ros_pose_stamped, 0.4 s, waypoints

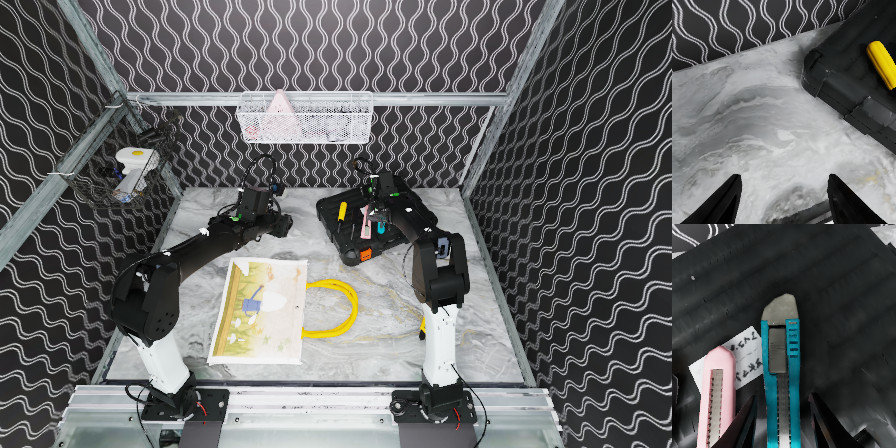R 548 -218 101, 58 -7 -81, -13 -99 -1, 37. L 480 107 152, 69 -28 -67, -38 -92 0, 59. Camera -120 -68 882, 62 1 -78, 1 -100 0
right_pose: {position: {x: 0.5481, y: -0.2178, z: 0.1006}, orientation: {x: 0.949, y: -0.065, z: 0.307, w: 0.018}}
right_gripper: {position: 0.0371}
left_pose: {position: {x: 0.4805, y: 0.1066, z: 0.1523}, orientation: {x: 0.897, y: -0.178, z: 0.398, w: 0.077}}
left_gripper: {position: 0.0589}

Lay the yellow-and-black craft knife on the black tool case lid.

right_pose: {position: {x: 0.4989, y: -0.2310, z: 0.1524}, orientation: {x: 0.939, y: -0.074, z: 0.335, w: 0.003}}
right_gripper: {position: 0.0381}
left_pose: {position: {x: 0.4806, y: 0.1065, z: 0.1526}, orientation: {x: 0.897, y: -0.178, z: 0.398, w: 0.076}}
left_gripper: {position: 0.0595}
